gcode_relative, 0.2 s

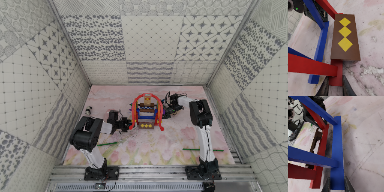R 372 -59 35, -27 87 -41, 86 2 -51, 23. L 314 126 34, 33 -81 -49, -85 -2 -53, 23. Camera -118 57 881, 64 -1 -77, 0 -100 0

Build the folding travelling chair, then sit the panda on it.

T1 G91 G1 X3.4 Y-0.5 Z-1.2 A0.0 B-1.6 C-0.1 S0.0
T2 G91 G1 X-4.5 Y-1.3 Z-1.5 A-0.2 B2.3 C-0.3 S0.0
